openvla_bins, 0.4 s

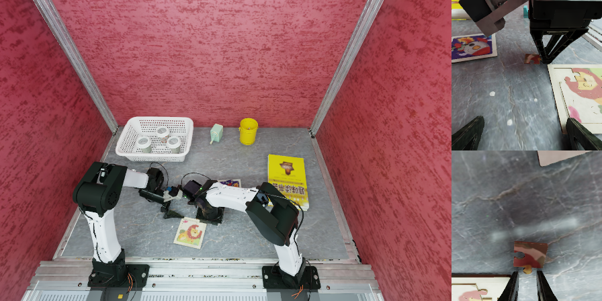R -59 292 859, 0 64 77, 98 15 -12, 19. L -176 242 898, 89 41 19, -22 76 -62, 93. Camera 866, 1 -63 -78

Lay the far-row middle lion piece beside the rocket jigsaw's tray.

128 122 120 128 128 128 47 128 128 128 128 128 128 254
